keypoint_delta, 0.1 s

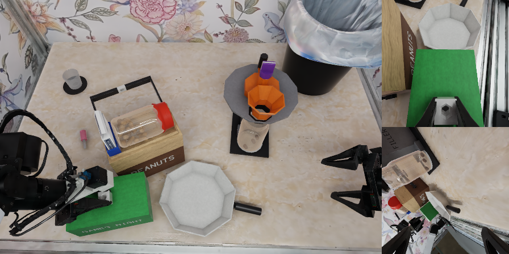R 306 589 206, -73 62 29, 35 70 -62, 92. L -200 575 164, 67 73 15, 20 2 -98, 24. Camera 710, -2 86 51, 100 2 0

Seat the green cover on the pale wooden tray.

R500500500498497503501503497 L507451496502495505507497483
